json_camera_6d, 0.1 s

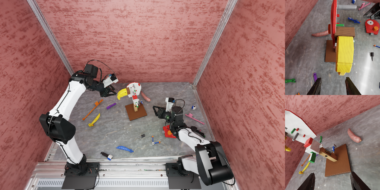R 101 90 848, -58 -42 70, 71 17 68, 52. L -189 -23 803, 64 25 73, 37 73 -57, 37. Camera 889, 0 -64 -77
{"right": {"position": [0.101, 0.090, 0.848], "rotation": [0.401, -0.894, -0.201, 0.713, 0.166, 0.681], "gripper": 0.052}, "left": {"position": [-0.189, -0.023, 0.803], "rotation": [0.672, -0.638, -0.376, 0.372, 0.730, -0.573], "gripper": 0.037}}

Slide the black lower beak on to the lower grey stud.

{"right": {"position": [0.135, 0.115, 0.862], "rotation": [0.546, -0.835, -0.071, 0.717, 0.422, 0.555], "gripper": 0.052}, "left": {"position": [-0.183, -0.017, 0.790], "rotation": [0.662, -0.640, -0.389, 0.347, 0.723, -0.597], "gripper": 0.036}}
